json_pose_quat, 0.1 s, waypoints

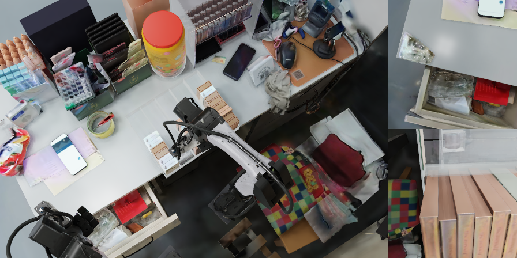R 217 -214 145, 8 -3 -100, 98 -20 9, 22. L 276 245 298, 47 -2 -88, -1 -100 1, 92. Camera 3 46 1442, 19 -20 -96, -72 -70 1
{"right": {"position": [0.217, -0.214, 0.145], "rotation": [0.038, 0.774, 0.632, 0.023], "gripper": 0.022}, "left": {"position": [0.276, 0.245, 0.298], "rotation": [0.008, 0.970, -0.005, 0.242], "gripper": 0.092}}

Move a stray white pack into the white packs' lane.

{"right": {"position": [0.268, -0.222, 0.152], "rotation": [0.014, 0.773, 0.634, 0.013], "gripper": 0.020}}
